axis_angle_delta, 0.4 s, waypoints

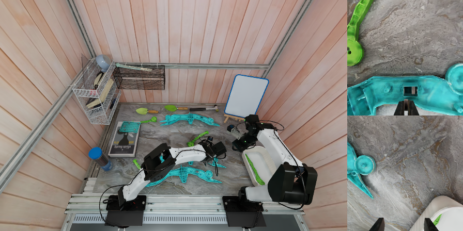R 269 -307 144, 16 11 -98, 57 -82 0, 40. L 256 -127 57, 45 -11 -89, -35 -93 -6, 4. Camera -128 67 886, 65 -1 -76, 0 -100 1

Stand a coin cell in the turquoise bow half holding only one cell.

right position: 0.0 0.0 0.0; rotation: 0.19 -0.76 -0.62 0.3
left position: 0.5 -0.3 -1.0; rotation: 0.49 0.17 -0.85 0.5; gripper: 0.2
